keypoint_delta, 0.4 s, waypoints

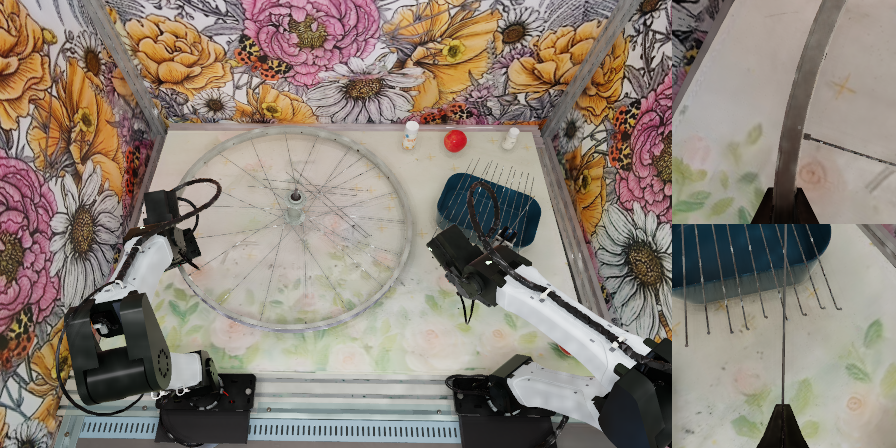R 295 800 342, 37 83 42, 77 -1 -64, 1. L -373 844 414, -29 90 32, 88 12 47, 12. Camera 928, 0 86 51, 100 1 0

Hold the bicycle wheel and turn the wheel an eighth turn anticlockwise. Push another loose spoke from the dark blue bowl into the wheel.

R500497501505500496498500502 L500500500496500498504501502
